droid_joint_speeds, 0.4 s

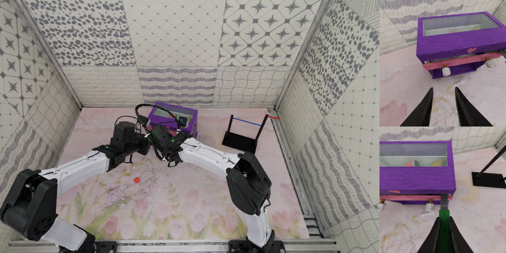R joints 51 111 92 -46 43 56, 376 -34 168, 70 -20 -68, -27 -96 1, 17. L joints -25 89 54 -1 0 2, 402 118 159, 72 -35 -60, -44 -90 0, 40. Camera -117 -56 884, 63 -1 -78, -1 -100 1

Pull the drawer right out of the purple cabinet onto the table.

[0.00, 0.00, 0.00, -0.01, -0.01, 0.00, 1.00, 0.00, 0.00, -0.01, 0.00, 0.01, 0.01, 0.58]
